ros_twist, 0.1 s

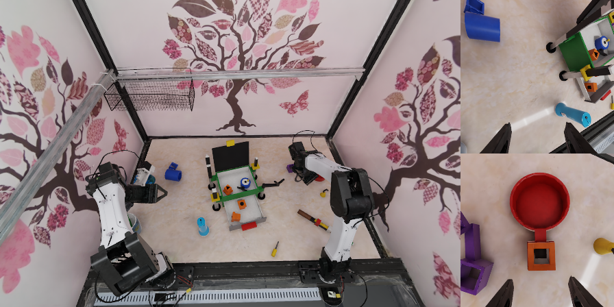R 404 -327 66, 24 -44 -87, -88 -48 0, 60. L 252 335 205, 40 -46 -79, -24 -89 40, 54. Camera -125 60 888, 64 -1 -77, -3 -100 -1

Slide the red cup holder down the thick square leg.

right_twist: {linear: {x: 0.026, y: -0.033, z: -0.073}, angular: {x: 0.02, y: -0.01, z: 0.00}}
right_gripper: {position: 0.062}
left_twist: {linear: {x: 0.000, y: 0.000, z: 0.000}, angular: {x: 0.00, y: 0.00, z: 0.00}}
left_gripper: {position: 0.054}
